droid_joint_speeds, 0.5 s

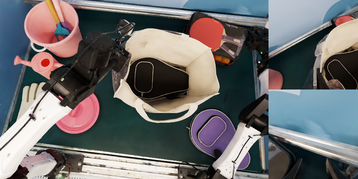R joints -26 165 139 11 -47 -10, 686 -503 84, 91 37 -18, 38 -93 -1, 44. L joints -31 92 88 -27 -8 8, 427 73 300, 80 -32 -51, -47 -86 -19, 8. Camera 150 7 803, 25 2 -97, 11 -99 1

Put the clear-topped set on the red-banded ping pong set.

[0.04, -0.01, -0.05, 0.01, -0.03, -0.02, 0.55, 0.00, 0.00, 0.00, 0.00, 0.00, 0.00, 1.00]
